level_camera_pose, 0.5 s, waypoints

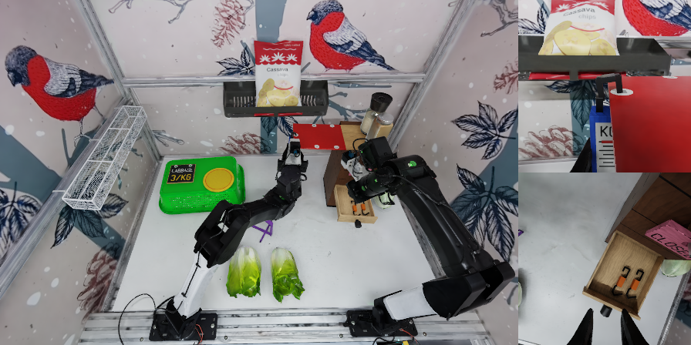R 298 617 451, -4 90 43, 92 -14 37, 26. L 113 599 643, 6 -18 98, 100 0 -6, 26. Camera 884, -1 75 66, 100 1 0
R574654363496590543592486537026 L528650411506482598600500494026

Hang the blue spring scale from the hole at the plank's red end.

R574654363497590543592486537026 L529649411507483598600501493000
